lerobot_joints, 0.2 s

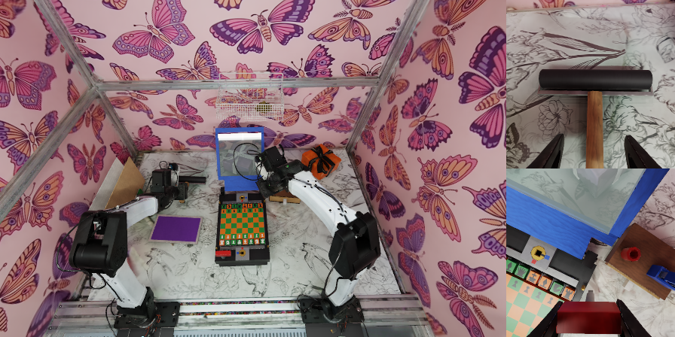R joints 29 101 91 -56 2 1, 379 -106 180, 39 18 -90, 45 -89 2, 47. L joints -5 103 58 0 -1 0, 462 269 73, 70 -5 -71, -7 -100 0, 57. Camera -93 -46 888, 63 -1 -78, -2 -100 -1
{"right_j1.pos": 28.7, "right_j2.pos": 101.2, "right_j3.pos": 91.4, "right_j4.pos": -55.6, "right_j5.pos": 2.4, "right_j6.pos": 0.7, "right_grip.pos": 51, "left_j1.pos": -4.9, "left_j2.pos": 103.3, "left_j3.pos": 57.6, "left_j4.pos": 0.2, "left_j5.pos": -1.1, "left_j6.pos": -0.4, "left_grip.pos": 62}

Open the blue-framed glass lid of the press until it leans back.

{"right_j1.pos": 29.6, "right_j2.pos": 96.5, "right_j3.pos": 89.6, "right_j4.pos": -54.5, "right_j5.pos": 9.7, "right_j6.pos": 15.4, "right_grip.pos": 39, "left_j1.pos": -4.9, "left_j2.pos": 103.3, "left_j3.pos": 57.6, "left_j4.pos": 0.2, "left_j5.pos": -1.1, "left_j6.pos": -0.4, "left_grip.pos": 62}
